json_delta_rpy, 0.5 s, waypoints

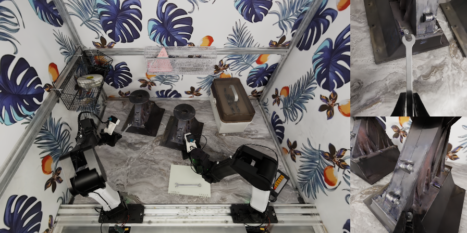R 335 4 96, 91 35 -23, 37 -93 2, 10. L 368 373 95, 57 -42 -71, -47 -87 14, 8. Camera -131 64 893, 63 0 -78, 0 -100 1

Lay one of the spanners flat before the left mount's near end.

{"right": {"position": {"x": 0.2, "y": -0.1, "z": 6.8}, "rotation": {"roll": 1.0, "pitch": -1.0, "yaw": 0.0}, "grip": 0.00}, "left": {"position": {"x": 0.0, "y": -0.2, "z": 0.1}, "grip": 0.00}}
